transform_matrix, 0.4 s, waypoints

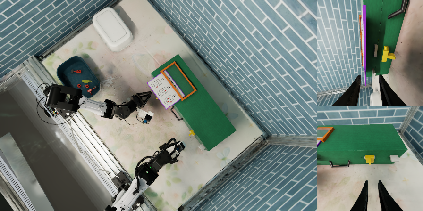R 357 -285 115, 85 -5 -53, -6 -100 0, 21. L 398 6 102, 98 -6 -20, -20 -3 -98, 39. Camera 307 -181 1269, 8 10 -99, 77 -64 0
right matrix: 0.530 -0.064 0.846 0.357 -0.035 -0.998 -0.054 -0.285 0.847 -0.001 -0.531 0.115; gripper: 0.021
left matrix: -0.056 -0.203 0.977 0.398 -0.998 -0.028 -0.063 0.006 0.041 -0.979 -0.201 0.102; gripper: 0.039

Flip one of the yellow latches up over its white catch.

right matrix: 0.539 -0.067 0.840 0.357 -0.040 -0.998 -0.053 -0.285 0.842 -0.005 -0.540 0.115; gripper: 0.020
left matrix: 0.219 -0.412 0.884 0.386 -0.844 -0.534 -0.040 -0.003 0.489 -0.738 -0.465 0.108; gripper: 0.040
